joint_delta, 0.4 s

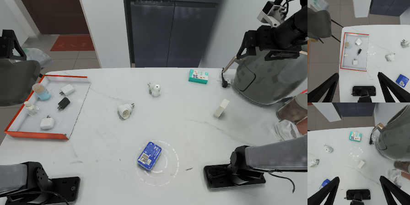R joints -13 76 97 -84 -6 -8, 275 -354 305, 45 2 -89, -6 -100 -5, 92. L joints 11 76 99 -85 6 11, 273 352 319, 48 1 -88, 0 -100 -1, 92. Camera -84 -2 563, 60 -8 -79, -9 -100 4

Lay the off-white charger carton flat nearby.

R431511386534400859493
